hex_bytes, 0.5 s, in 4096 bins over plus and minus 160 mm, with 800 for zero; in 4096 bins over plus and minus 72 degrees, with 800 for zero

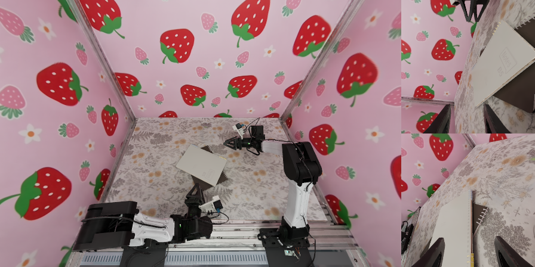R 156 706 511, -94 27 18, 32 64 69, 62. L -12 680 229, 15 15 98, 28 94 -19, 40. Camera 799, 0 77 64, 100 0 0

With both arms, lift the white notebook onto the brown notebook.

8648137877FB80780858D800800800800800800943
